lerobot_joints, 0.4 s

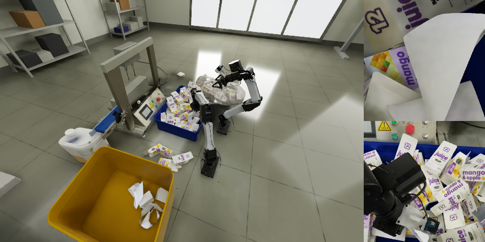R joints -9 51 107 -89 -6 -10, 143 -224 440, 85 -2 -53, 2 -100 7, 95. L joints -54 125 118 -69 8 57, 264 -183 135, 3 -27 -96, -92 36 -13, 10. Camera -44 810 1017, 30 -65 -70, -91 -42 0
{"right_j1.pos": -9.0, "right_j2.pos": 50.7, "right_j3.pos": 107.3, "right_j4.pos": -89.0, "right_j5.pos": -6.4, "right_j6.pos": -9.5, "right_grip.pos": 100, "left_j1.pos": -54.1, "left_j2.pos": 125.1, "left_j3.pos": 117.7, "left_j4.pos": -68.8, "left_j5.pos": 7.5, "left_j6.pos": 57.0, "left_grip.pos": 10}

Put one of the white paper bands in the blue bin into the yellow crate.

{"right_j1.pos": -9.0, "right_j2.pos": 50.7, "right_j3.pos": 107.3, "right_j4.pos": -89.0, "right_j5.pos": -6.4, "right_j6.pos": -9.5, "right_grip.pos": 100, "left_j1.pos": -52.3, "left_j2.pos": 110.2, "left_j3.pos": 115.9, "left_j4.pos": -72.1, "left_j5.pos": 5.0, "left_j6.pos": 43.0, "left_grip.pos": 0}
